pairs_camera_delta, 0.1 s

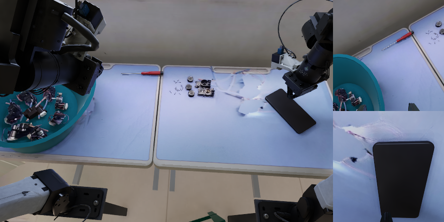R 379 -46 626, 2 56 83, 90 -37 23, 0. L -165 -98 444, 14 -24 96, 87 49 -1, 45. Camera 618, -4 -47 -88

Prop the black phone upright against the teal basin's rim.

R: position x=+5 y=+1 z=-1 rotation rx=+0.4 ry=+0.0 rz=+0.1 grip=+40 | L: position x=+0 y=+0 z=+0 rotation rx=+0.1 ry=+0.0 rz=+0.0 grip=-1
